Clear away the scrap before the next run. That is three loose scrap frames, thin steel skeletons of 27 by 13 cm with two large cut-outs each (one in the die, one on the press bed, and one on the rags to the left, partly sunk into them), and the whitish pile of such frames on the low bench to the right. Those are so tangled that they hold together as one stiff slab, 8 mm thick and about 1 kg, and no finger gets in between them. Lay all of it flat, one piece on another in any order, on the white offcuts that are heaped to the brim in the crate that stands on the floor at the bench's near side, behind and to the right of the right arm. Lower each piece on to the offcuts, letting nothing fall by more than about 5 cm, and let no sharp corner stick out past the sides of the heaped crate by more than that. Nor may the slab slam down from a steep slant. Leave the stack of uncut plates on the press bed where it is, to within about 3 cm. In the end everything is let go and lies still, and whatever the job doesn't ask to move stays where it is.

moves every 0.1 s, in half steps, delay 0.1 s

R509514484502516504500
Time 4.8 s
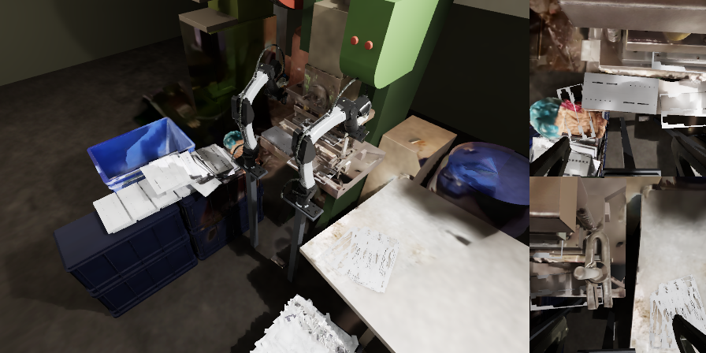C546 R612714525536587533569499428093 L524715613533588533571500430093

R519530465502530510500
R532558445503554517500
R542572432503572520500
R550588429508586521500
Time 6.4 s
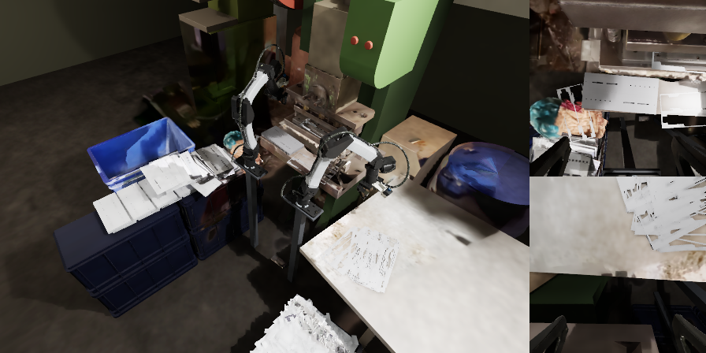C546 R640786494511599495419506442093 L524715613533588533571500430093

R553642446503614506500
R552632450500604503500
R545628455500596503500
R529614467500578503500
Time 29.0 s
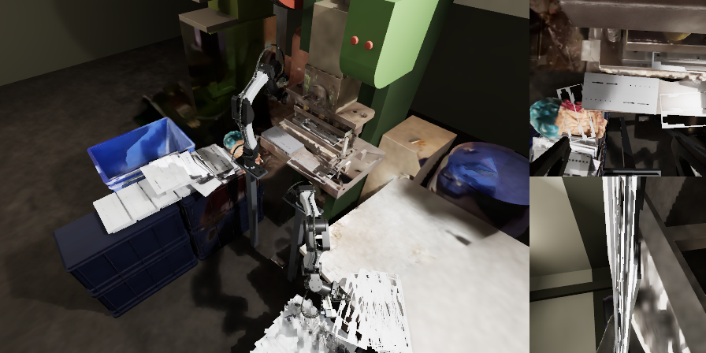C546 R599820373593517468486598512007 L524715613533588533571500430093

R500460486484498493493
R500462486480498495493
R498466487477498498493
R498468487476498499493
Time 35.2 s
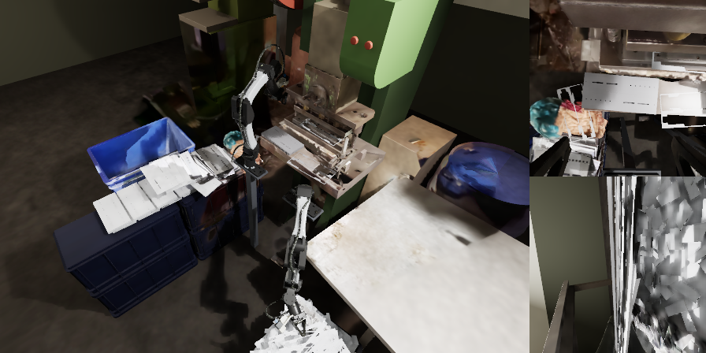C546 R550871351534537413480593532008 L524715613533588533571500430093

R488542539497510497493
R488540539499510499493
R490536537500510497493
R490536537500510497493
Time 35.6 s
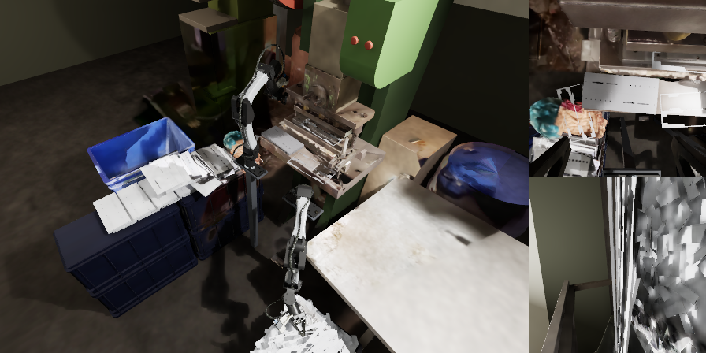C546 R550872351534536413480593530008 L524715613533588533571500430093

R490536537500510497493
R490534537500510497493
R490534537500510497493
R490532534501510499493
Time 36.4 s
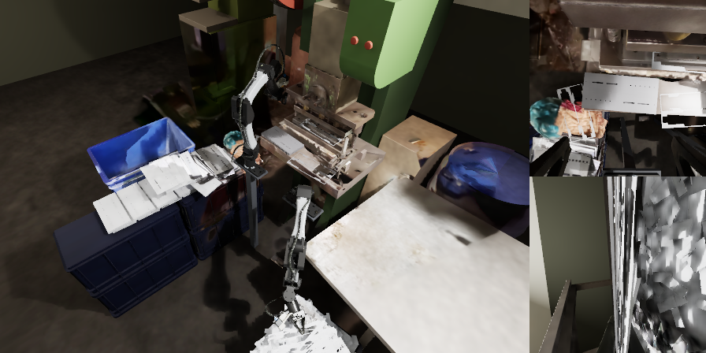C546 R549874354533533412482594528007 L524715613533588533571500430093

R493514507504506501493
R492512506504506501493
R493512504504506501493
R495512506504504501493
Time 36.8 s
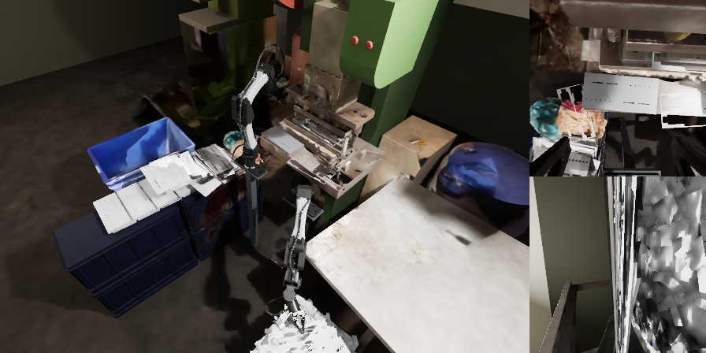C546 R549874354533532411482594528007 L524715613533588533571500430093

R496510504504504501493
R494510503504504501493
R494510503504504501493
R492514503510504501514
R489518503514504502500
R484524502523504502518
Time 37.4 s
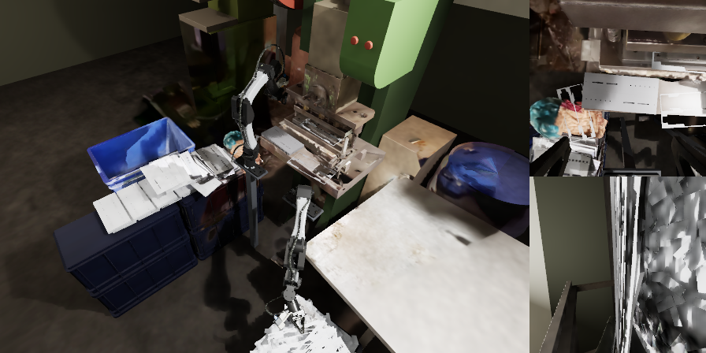C546 R548875354531533411482594529015 L524715613533588533571500430093

R489526503527500501506
R492530500534496499522
R491528497537494499519
R494524497538494497528
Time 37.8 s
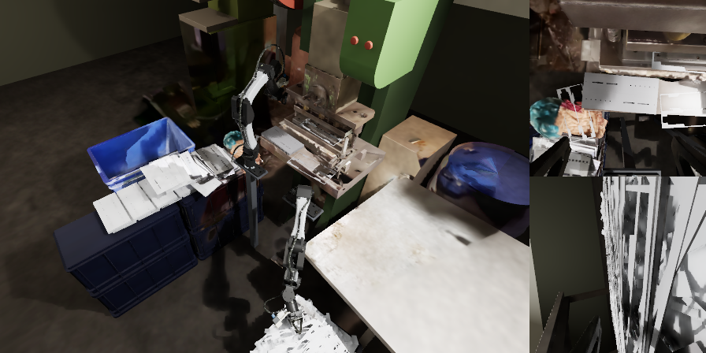C546 R545879356524540412483591537040 L524715613533588533571500430093

R497524500540492499518
R505524510540492499512
R509528520541492500500
R517526532542490501500
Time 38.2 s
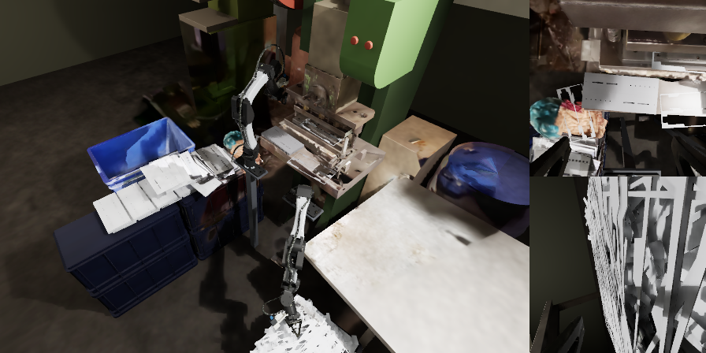C546 R542881355522551417482586548065 L524715613533588533571500430093

R524528542542490501500
R530528553541488500500
R534528557540488499500
R537526565537488499500
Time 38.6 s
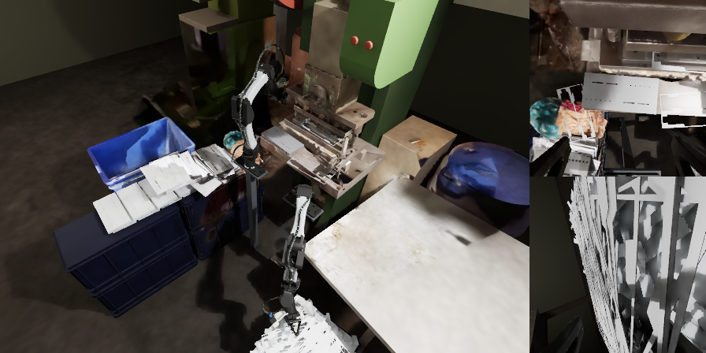C546 R540882358518560422480580557066 L524715613533588533571500430093

R540522565532488498500
R538516553528486496500
R535510544521486495500
R535502536517486494500
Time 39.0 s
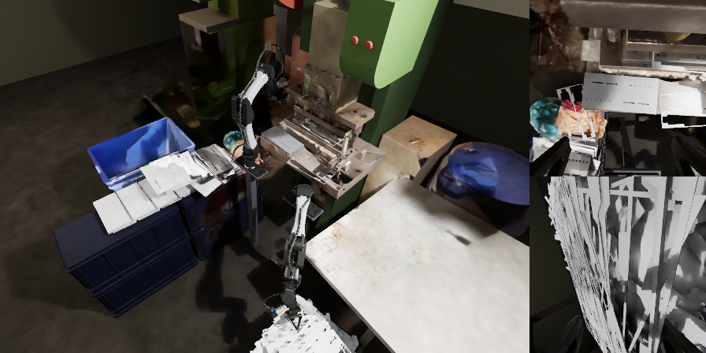C546 R542885366516568428479573565066 L524715613533588533571500430093

R536498534515486492500
R535496530514486494500
R535492519512486493500
R536498523514486491500
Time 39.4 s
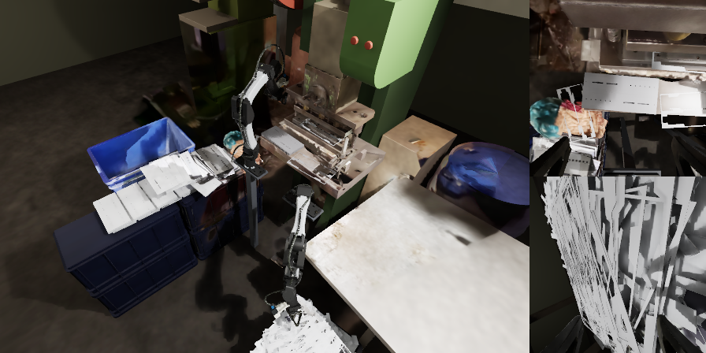C546 R542883368515567428479574564066 L524715613533588533571500430093

R541522550524486489500
R546546579532486489500
R550556590536486488500
R548554581535486489500
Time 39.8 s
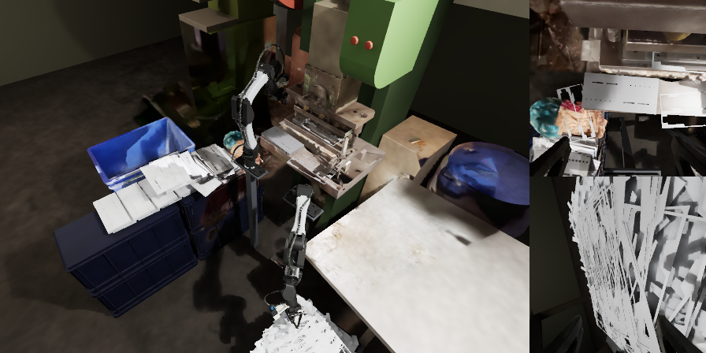C546 R541878365514562423477578559066 L524715613533588533571500430093

R545552569534486488500
R544550564534486488500
R543552565535486489500
R543554565535486489500
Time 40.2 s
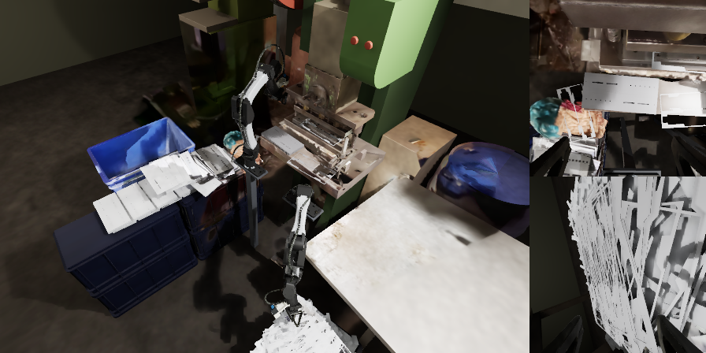C546 R541878366514562423477578558066 L524715613533588533571500430093

R543554565535486489500
R539552564535486489500
R530550558534490490500
R517544549529494492500
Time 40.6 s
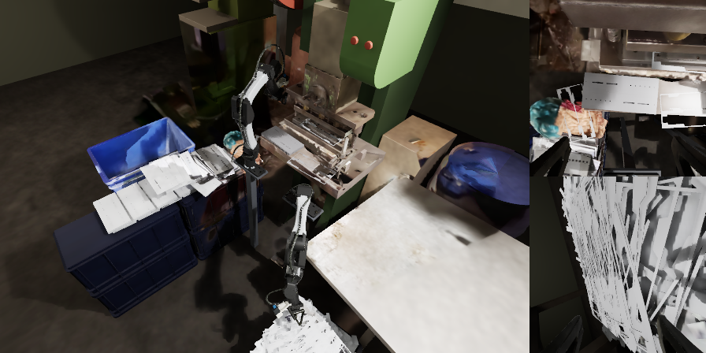C546 R545880369519564426477576560066 L524715613533588533571500430093

R510534536524498495500
R505528530520500497500
R502522524516500498500
R501516517513500498500
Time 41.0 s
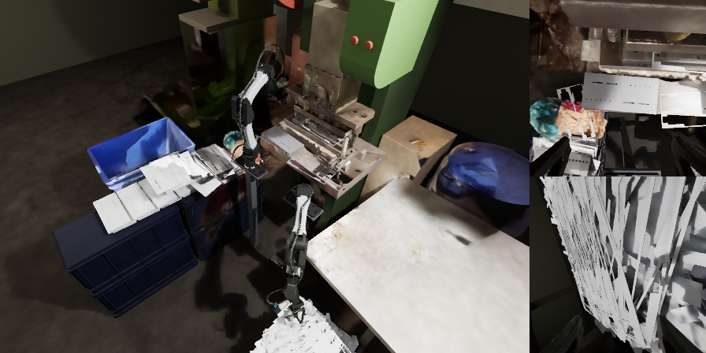C546 R547883373522569431477572565066 L524715613533588533571500430093

R500510511508500500500
R499506504
hold
hold
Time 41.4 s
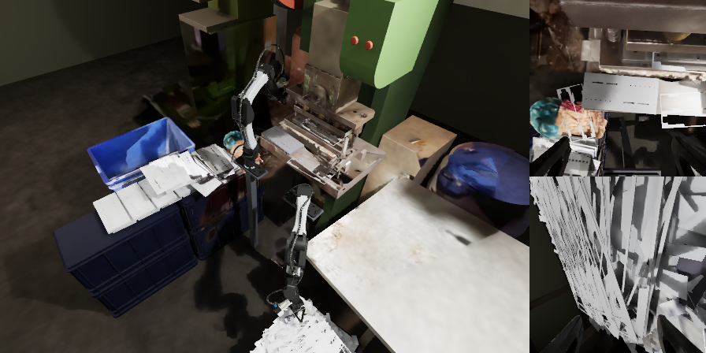C546 R547884375523572435477569568066 L524715613533588533571500430093

hold
R497498497
R497498497
R497498497
hold
R497498497
hold
R497498497
R497490489497502500500
R495482482494502500500
R498458476494500503500
R501438473493498504500
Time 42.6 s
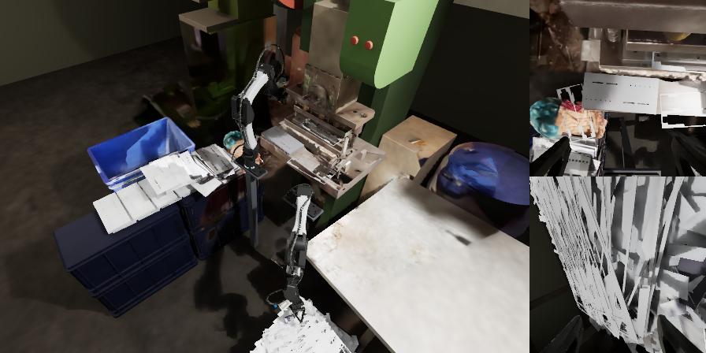C546 R547884374523572434477569568066 L524715613533588533571500430093

R515412481495492511500
R531398488494486519500
R554382512495476528500
R569376529497470535500
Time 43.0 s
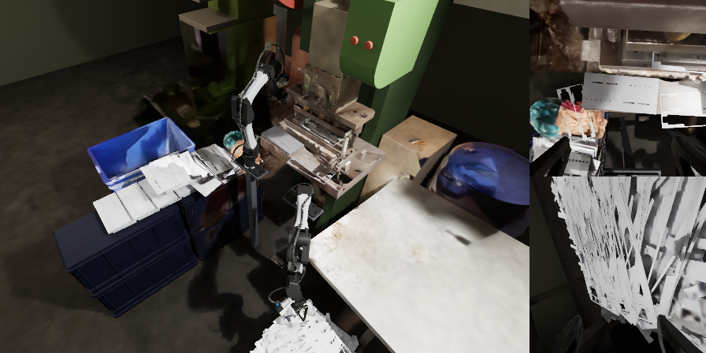C546 R550869372522572434470569566066 L524715613533588533571500430093

R576372547496466543500
R579370553494464547500
R580372558492462550500
R577374561490464551500
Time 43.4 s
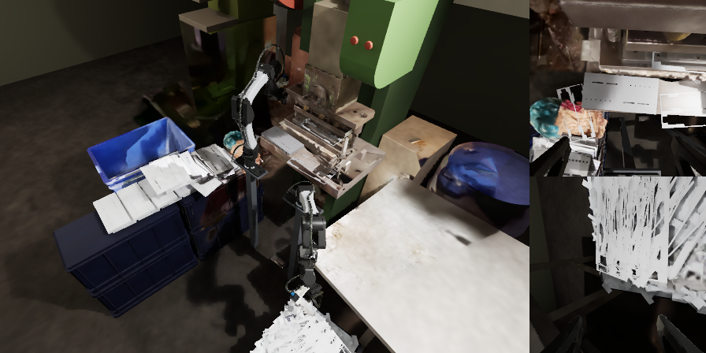C546 R564847380522575438445562556066 L524715613533588533571500430093

R574380567490464551500
R573386574492466553500
R569394584492468553500
R567400593490468554500
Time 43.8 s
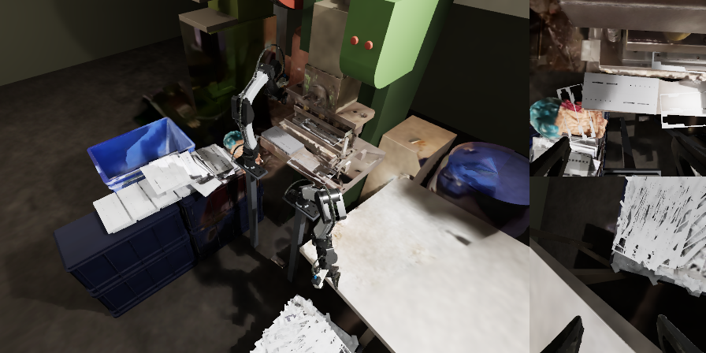C546 R581823390520574436421551535066 L524715613533588533571500430093

R558408601489468553500
R551412606486468553500
R545416610483470553500
R540418612479470554500
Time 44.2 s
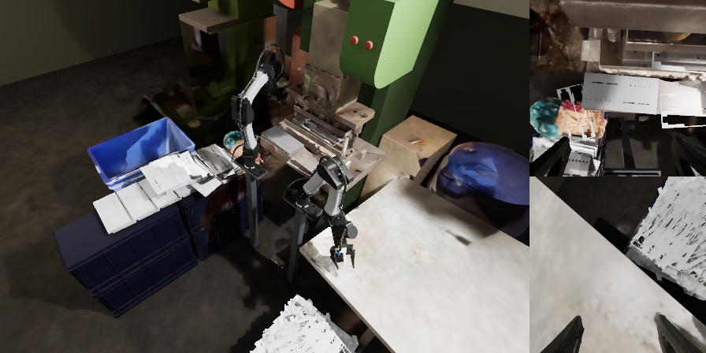C546 R598802404521569431407537508066 L524715613533588533571500430093

R532422618475468553500
R522424620472466553500
R510426624466464553500
R504426622461464551500
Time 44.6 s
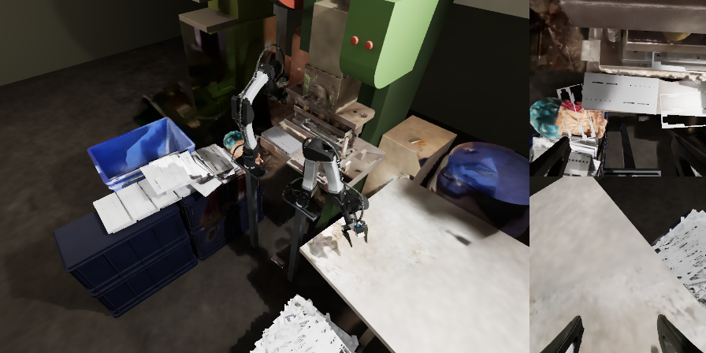C546 R612783424530560426405521478066 L524715613533588533571500430093

R494428623455460548500
R488428621449458545500
R480428621443454540484
R477426621439450536484
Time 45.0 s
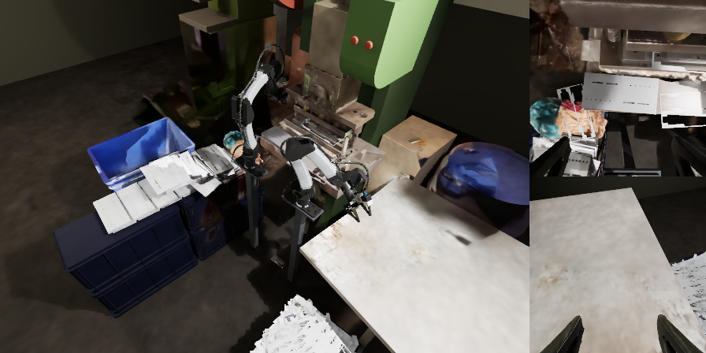C546 R620767448548547426415502447063 L524715613533588533571500430093

R471428621433448530465
R468430621427444525473
R464432623423442521485
R461432623421442514500
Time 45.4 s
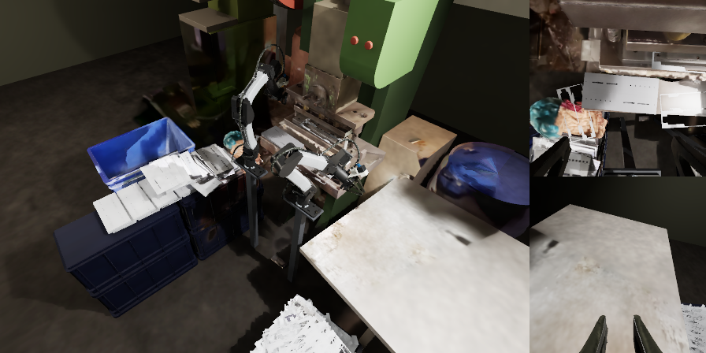C546 R620753474573530439442480421025 L524715613533588533571500430093

R454438625420442510500
R453440626421440505500
R445446629422442501500
R440450631426442497500
